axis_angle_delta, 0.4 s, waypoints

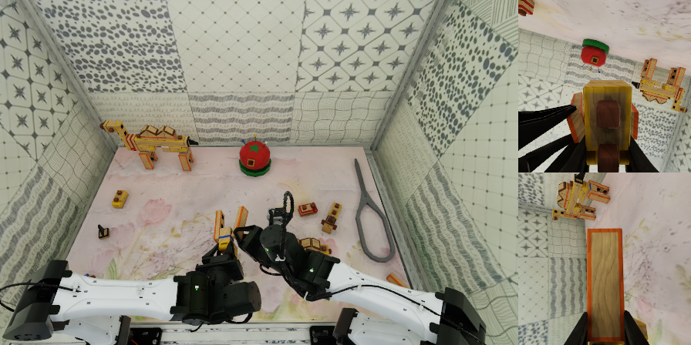R 220 -18 204, 62 66 -42, -10 -47 -88, 31. L 190 22 199, 94 -4 -34, -5 96 -26, 31. Camera -107 -68 869, 63 0 -77, -1 -100 0

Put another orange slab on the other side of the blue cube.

right position: 0.0 -0.6 -3.0; rotation: 0.56 0.53 0.64 10.6; gripper: 0.0
left position: 0.0 -0.8 1.2; rotation: -0.94 -0.33 -0.01 4.3; gripper: 0.0
